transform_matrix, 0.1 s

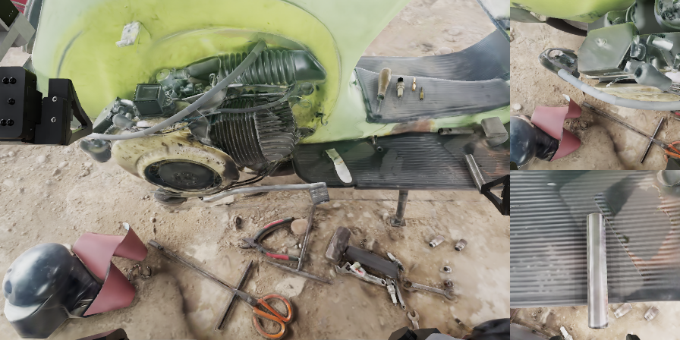R 278 -455 314, 61 -2 -79, -5 -100 -2, 40. L 268 257 506, 45 0 -89, 1 -100 0, 92. Camera 55 0 755, 52 0 -86, 0 -100 0
right matrix: 0.793 -0.053 0.607 0.278 -0.053 -0.998 -0.018 -0.455 0.607 -0.018 -0.794 0.314; gripper: 0.040
left matrix: 0.892 0.011 0.452 0.268 0.011 -1.000 0.002 0.257 0.452 0.003 -0.892 0.506; gripper: 0.092

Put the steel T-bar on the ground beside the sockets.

right matrix: 0.773 -0.019 0.635 0.291 -0.020 -1.000 -0.005 -0.457 0.635 -0.009 -0.773 0.322
left matrix: 0.892 0.010 0.453 0.268 0.011 -1.000 0.002 0.257 0.453 0.003 -0.892 0.506
